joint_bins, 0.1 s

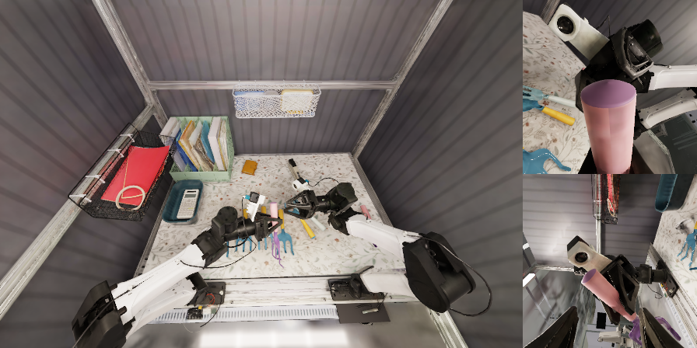R joints 20 81 36 52 -76 95, 230 -42 258, -12 99 4, 2 4 -100, 56. L joints -44 58 31 17 30 -38, 186 3 242, 26 -96 -14, -66 -28 70, 22. Camera -50 59 796, 63 -1 -78, -2 -100 -1

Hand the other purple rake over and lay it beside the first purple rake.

128 128 128 128 127 128 154 129 129 127 132 131 96 11
